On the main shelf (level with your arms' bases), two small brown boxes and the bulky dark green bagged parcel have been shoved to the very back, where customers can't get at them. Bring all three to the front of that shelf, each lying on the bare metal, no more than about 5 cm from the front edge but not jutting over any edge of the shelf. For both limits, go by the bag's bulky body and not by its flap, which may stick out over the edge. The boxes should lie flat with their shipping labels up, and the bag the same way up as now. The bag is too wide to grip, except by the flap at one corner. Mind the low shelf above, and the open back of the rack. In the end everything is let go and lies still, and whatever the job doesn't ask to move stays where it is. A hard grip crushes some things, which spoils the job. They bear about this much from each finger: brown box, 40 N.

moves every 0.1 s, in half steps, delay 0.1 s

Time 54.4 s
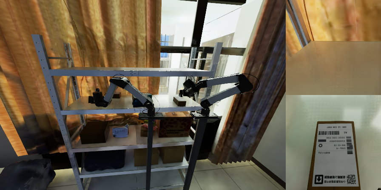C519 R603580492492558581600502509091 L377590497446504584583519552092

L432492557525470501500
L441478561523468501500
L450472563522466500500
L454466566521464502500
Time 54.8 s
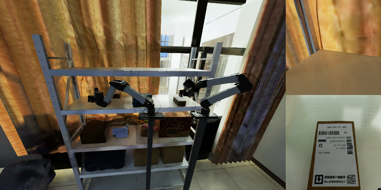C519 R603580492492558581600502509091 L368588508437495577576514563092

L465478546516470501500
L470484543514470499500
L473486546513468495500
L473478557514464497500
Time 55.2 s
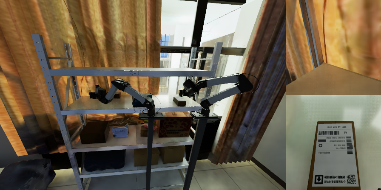C519 R603580492492558581600502509091 L364582519426489567566510575092

L481480549512472500500
L490480551512470500500
L490484551512466498500
L491482557514462497500
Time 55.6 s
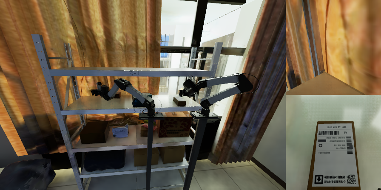C519 R603580492492558581600502509091 L364576529420486558558507581092

L497488546512470498500
L511492545509468496500
L521498543509466494500
L526496546509460494500
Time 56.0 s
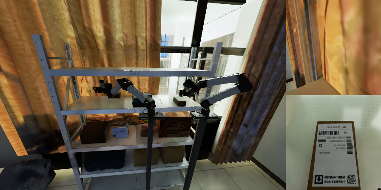C519 R603580492492558581600502509091 L366572539413485547547503588092

L522500538507470496500
L535508532505470493500
L544516526502468489500
L554516526502464489500
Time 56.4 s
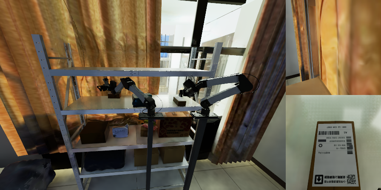C519 R603580492492558581600502509091 L373571548408487536536500593092

L545506519503472493500
L555504517502474491500
L561504510502472489500
L570502504502470489500
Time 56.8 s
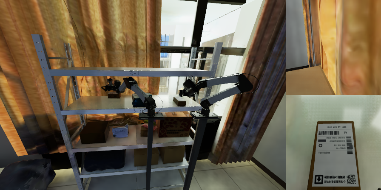C519 R603580492492558581600502509091 L382575554403493525525500597092

L558482502505476495500
L563472499507478494500
L566474493507476494500
L571480488507474493500
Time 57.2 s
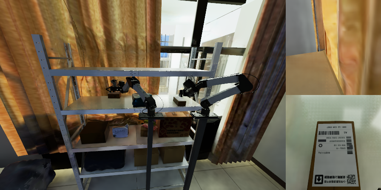C519 R603580492492558581600502509091 L392580556401499516516502599092

L560482494507478494500
L551488490507482494500
L539490482507484496500
L534490479507484496500
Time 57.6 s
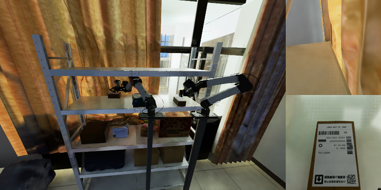C519 R603580492492558581600502509091 L402583556400505508508503600092

L531486483508486498500
L529482490510490500500
L525478493508492500500
L521478492508492500500
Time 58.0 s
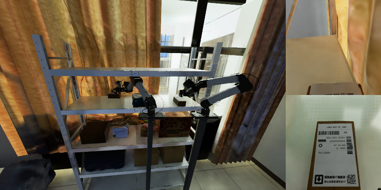C519 R603580492492558581600502509091 L406586554400507503503503600092

L521476494508492500500
L521478494508494500500
L522478496506494501500
L518474496506494501500
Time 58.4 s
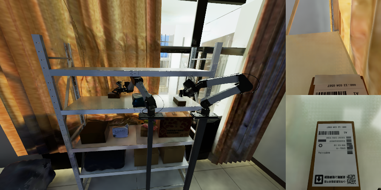C519 R603580492492558581600502509091 L409587553400509501501503600092

L512472498507496503500
L508468498509496504500
L508470500507496503500
L506468501507496505500
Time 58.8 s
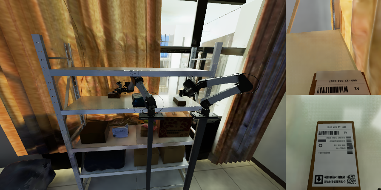C519 R603580492492558581600502509091 L410588552401510500500504600092

L506468501507498505500
L506472501507498503500
L504478501
L502490500
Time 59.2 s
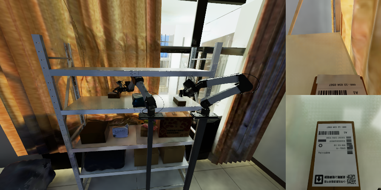C519 R603580492492558581600502509091 L410584553400509499499501600092

hold
L500506500
L500506500
L500506500
L500506500
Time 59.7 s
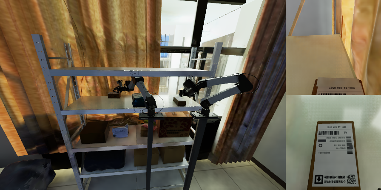C519 R603580492492558581600502509091 L410583553400508499499499600092

L500504500
L500504500
L500504500
L498504500
hold
L502516512487504495500
L503528524476510491500
L505532525469510488500
L508532527467512488500
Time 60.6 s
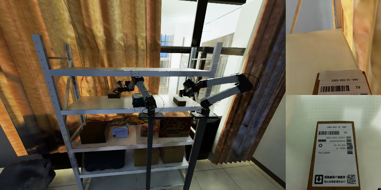C519 R603580492492558581600502509091 L411587553401514498500511599092

L508540517477510488500
L508546509489508488500
L509554502503506485500
L508554500516502487500
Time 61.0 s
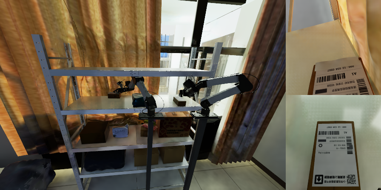C519 R603580492492558581600502509091 L412590553402519500503520598092

L508550498522500487500
L504538501519500492500
L504536501517500492500
L504536501514500491500
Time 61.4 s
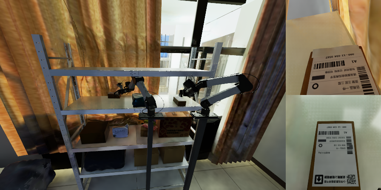C519 R603580492492558581600502509091 L413595553403524500503512599092

L506540501514498491500
L506540501516498491500
L505540503516498491500
L505536503513500493500
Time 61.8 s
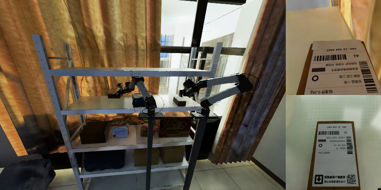C519 R603580492492558581600502509091 L414597552404527500502504600092

L503530504507500496500
L501528504
L501528504
L503528504
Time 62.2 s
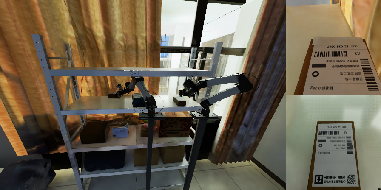C519 R603580492492558581600502509091 L414598552404528501501499600092

L501528504
L501528504
L500524502
L500514502
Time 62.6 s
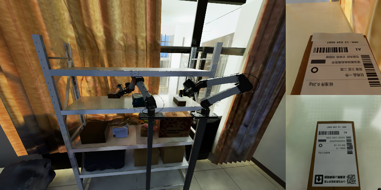C519 R603580492492558581600502509091 L415600552404529501501500600092

hold
hold
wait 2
L500498500500500500494
L500498500500500500494
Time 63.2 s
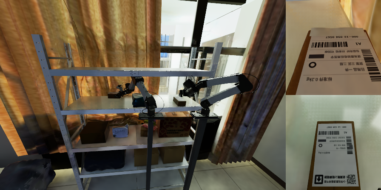C519 R603580492492558581600502509091 L415602552404529501501500600091

L500498500500500500489
L500498500500500500489
L500498498500500500489
L500498498500500500489
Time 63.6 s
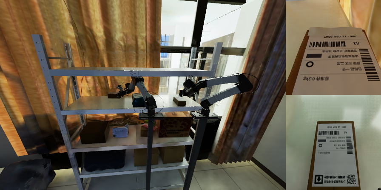C519 R603580492492558581600502509091 L415602553404529502502500600079

L500498498500500500489
L500498498500500500494
L500498498500500500494
L500486498500500502494
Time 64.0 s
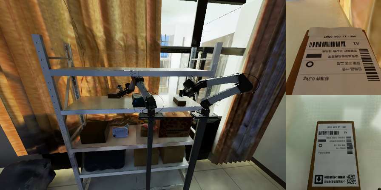C519 R603580492492558581600502509091 L415602553404529502502500600078

L500474498499500506504
L471472490500496508500
L443470481497494507500
L421470475497492507500
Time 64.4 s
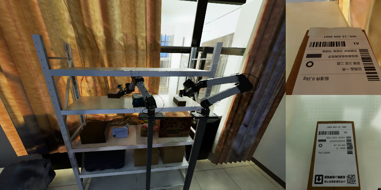C519 R603580492492558581600502509091 L414600553404528503503500600078

L403472465499490506500
L397478456499490506500
L403484456499492504500
L427486470499494504500
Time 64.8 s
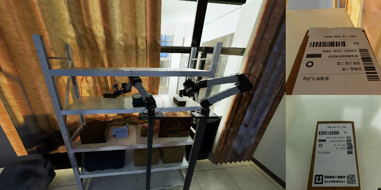C519 R603580492492558581600502509091 L401599548403526498498500600078

L430484469
L426482466499498504500
L416480458501496504500
L426480460
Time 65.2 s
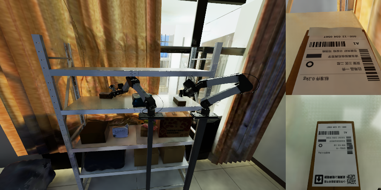C519 R603580492492558581600502509091 L392599543403526496496500600078

L428482456
L426482458500498502500
L419480453501498504500
L430482459
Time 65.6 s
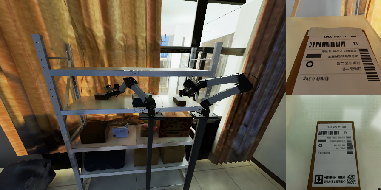C519 R603580492492558581600502509091 L381599536404526493493500600078

L433484452
L433484450498500502500
L427482443
L437478452
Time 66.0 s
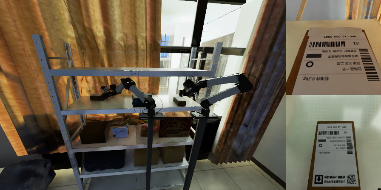C519 R603580492492558581600502509091 L372600528404526492492500600078

L438478445501498504500
L437480443
L434480438
L444482444
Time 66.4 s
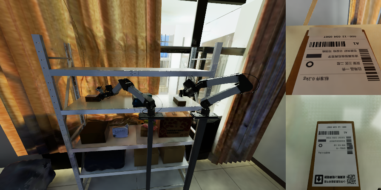C519 R603580492492558581600502509091 L364600519404527491490500600078

L443480440
L442476438501502504500
L439476433
L449474441
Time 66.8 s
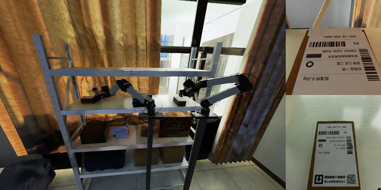C519 R603580492492558581600502509091 L356600509404527490490501599078

L450476435
L451476432499504504500
L448476427499506504500
L457478437499504504500
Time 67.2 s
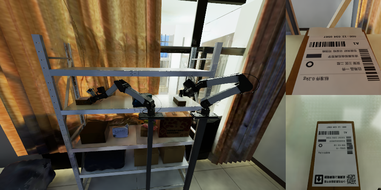C519 R603580492492558581600502509091 L349600497405528490490501600078

L460478437499504506500
L466478444499504506500
L469482447499506504500
L473486448
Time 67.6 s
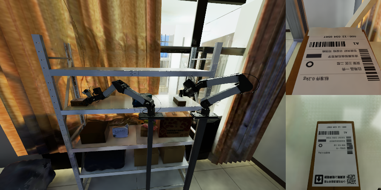C519 R603580492492558581600502509091 L345599488404528491490500600078

L476486454
L480486461
L484488473
L488492480
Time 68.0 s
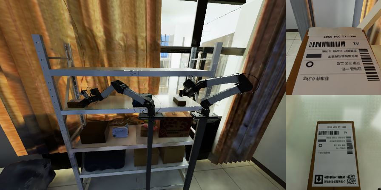C519 R603580492492558581600502509091 L342599483404528491491500600078

L489498484500502500500
L491506486
L490510482500500498500
L490512480499500496500
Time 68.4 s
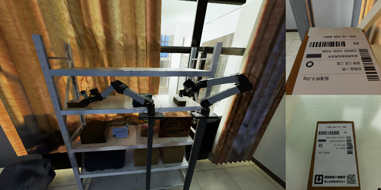C519 R603580492492558581600502509091 L342600483404528492492500600078

L488504480
L488498482
L488498482
L488498482
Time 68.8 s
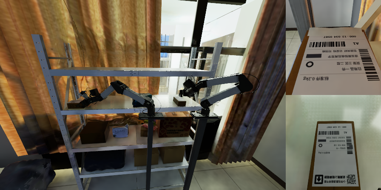C519 R603580492492558581600502509091 L342601483405529493493500600078

L488498482
L490500482
L492500483
L494500489
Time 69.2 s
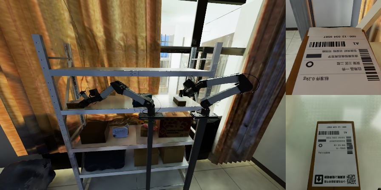C519 R603580492492558581600502509091 L341601481405530493492500600078

L497498495
hold
hold
hold
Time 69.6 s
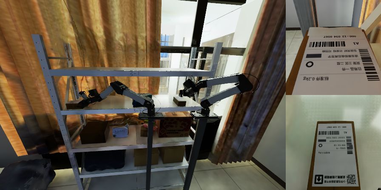C519 R603580492492558581600502509091 L341601480405530492492500600078

L500500500500500500515
L500498500500500500515
L500500500500500500509
hold
